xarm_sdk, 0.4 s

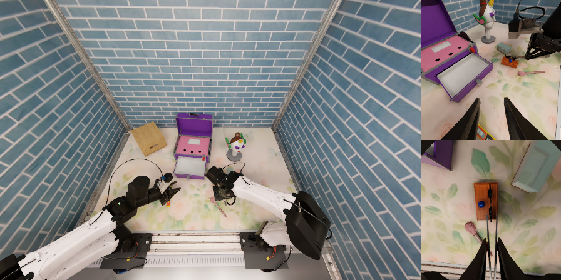R 196 -131 64, 19 2 -98, 19 -98 2, 19. L 213 98 132, 52 -69 -50, -80 -60 0, 39. Camera -54 -58 801, 64 -1 -77, -1 -100 1
right.set_servo_cartesian([196.2, -130.8, 64.0, 179.0, -10.7, 10.9])
right.set_gripper_position(175)
left.set_servo_cartesian([212.5, 98.1, 131.7, -179.5, -59.9, -53.9])
left.set_gripper_position(366)

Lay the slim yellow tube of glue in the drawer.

right.set_servo_cartesian([197.6, -129.3, 86.3, 179.1, -11.0, 11.1])
right.set_gripper_position(169)
left.set_gripper_position(369)
